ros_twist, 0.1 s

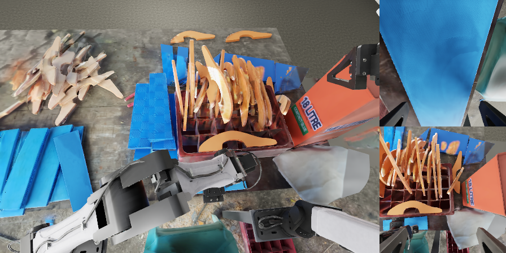R 272 -356 443, 50 -1 -87, -2 -100 0, 92. L 137 -100 25, -3 10 -99, -100 -4 2, 90. Camera 63 2 688, 42 -8 -90, -8 -100 5

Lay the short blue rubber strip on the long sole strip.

right_twist: {linear: {x: 0.000, y: 0.000, z: 0.000}, angular: {x: 0.00, y: 0.00, z: 0.00}}
right_gripper: {position: 0.092}
left_twist: {linear: {x: -0.012, y: 0.095, z: 0.189}, angular: {x: -0.34, y: -0.13, z: 0.06}}
left_gripper: {position: 0.092}
